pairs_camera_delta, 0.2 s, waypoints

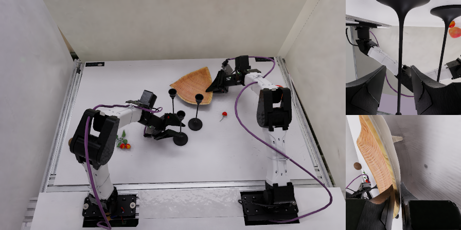R 182 -129 1057, -79 5 61, 58 38 72, 8. L 32 65 872, 81 43 39, 19 -83 52, 44. Camera 888, -2 -50 -87

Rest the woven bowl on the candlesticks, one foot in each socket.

R: position x=-9 y=-28 z=-52 rotation rx=+0.4 ry=+0.9 rz=+1.3 grip=-8 | L: position x=-16 y=-28 z=-25 rotation rx=+3.8 ry=+0.4 rz=-0.9 grip=+1
